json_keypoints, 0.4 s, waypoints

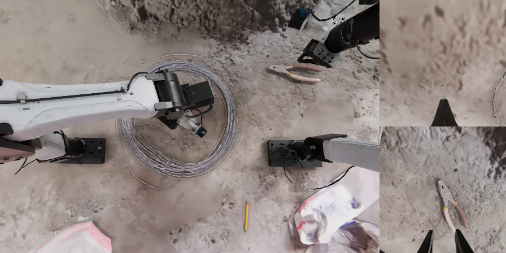R 283 -350 152, 19 4 -98, 84 -52 14, 29. L 121 33 39, 0 4 -100, -78 62 3, 1. Camera 40 -25 559, 8 2 -100, 1 -100 -2
{"right": {"points": [261.0, -354.6, 269.4, 262.9, -337.4, 148.2, 304.1, -363.1, 155.1]}, "left": {"points": [120.9, 27.9, 158.8, 112.6, 39.2, 39.1, 128.9, 26.1, 38.6]}}

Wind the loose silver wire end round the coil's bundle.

{"right": {"points": [262.0, -354.2, 270.2, 263.7, -337.1, 148.9, 305.3, -363.1, 156.0]}, "left": {"points": [80.9, -0.1, 153.8, 73.8, 9.1, 34.0, 88.3, -4.7, 33.7]}}
